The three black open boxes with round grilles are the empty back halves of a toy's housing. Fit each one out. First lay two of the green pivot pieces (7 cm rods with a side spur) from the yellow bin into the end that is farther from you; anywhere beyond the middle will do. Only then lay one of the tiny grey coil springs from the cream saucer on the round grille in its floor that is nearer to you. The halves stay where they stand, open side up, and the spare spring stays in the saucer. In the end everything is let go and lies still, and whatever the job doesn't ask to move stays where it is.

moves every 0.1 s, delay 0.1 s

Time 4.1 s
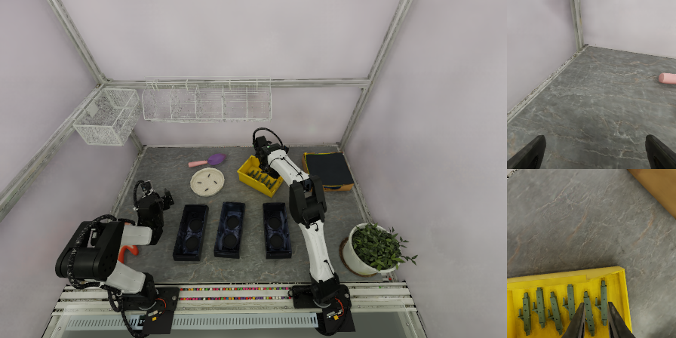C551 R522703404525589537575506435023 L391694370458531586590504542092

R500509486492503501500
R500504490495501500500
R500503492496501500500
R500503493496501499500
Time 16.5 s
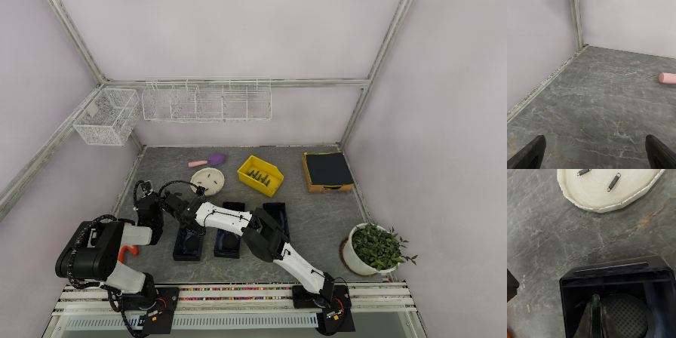C551 R430705353474581553590540483009 L391694370459531586590504542092

R499522500498500498500
R499522500498500497500
R499523500498500497500
R500520500498500498500
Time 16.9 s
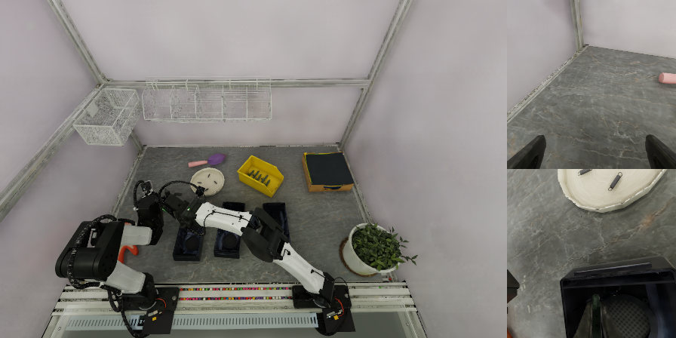C551 R429707353475581553590540483009 L391694370459531586590504542092

R499510500
hold
R499497500
R500498500
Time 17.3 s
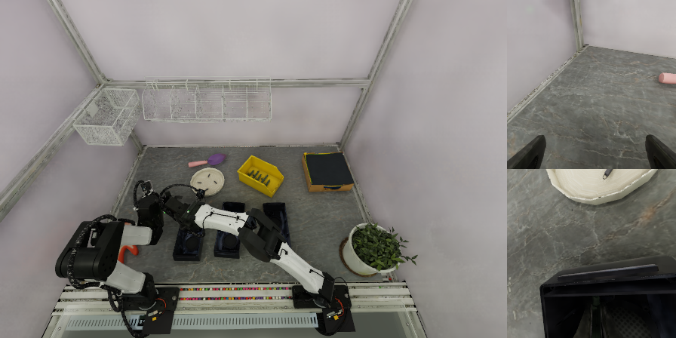C551 R429711353476582552591538482009 L391694370459531586590504542092

hold
hold
hold
hold
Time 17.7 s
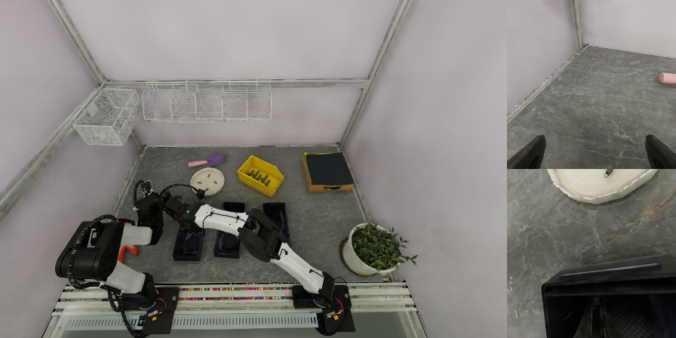C551 R429711353475582552591538482009 L391694370459531586590504542092

hold
R501498500
R500497500
R500497500
R499496500
R500496501
R500497500
R500497500
R499497500
R500497501
R500495500500500501513
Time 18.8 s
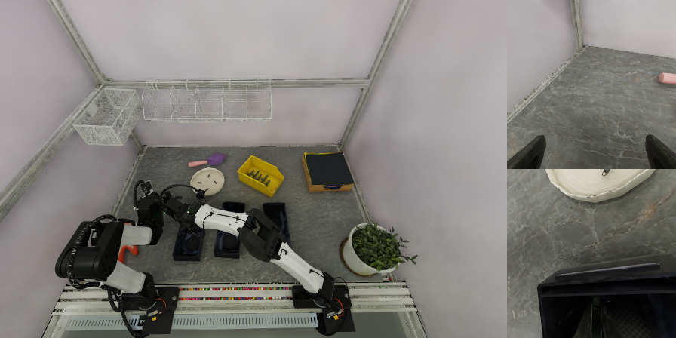C551 R429712352476582552591538482009 L391694370459531586590504542092

R500493499500501501513
R500474500500501502509
R500455502501501504500
R511442504500502502509
